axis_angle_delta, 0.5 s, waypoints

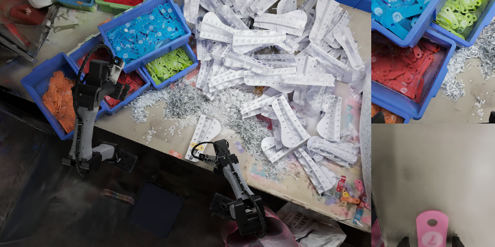R 168 -174 13, 0 -1 -100, 100 9 0, 38. L 271 350 313, 47 0 -88, -3 -100 -1, 93. Camera 51 -40 1408, 16 7 -98, 41 -91 0

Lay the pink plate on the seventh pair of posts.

right position: 0.2 0.0 0.7; rotation: 0.32 -0.83 -0.46 0.6; gripper: 1.4
left position: 0.0 0.0 0.0
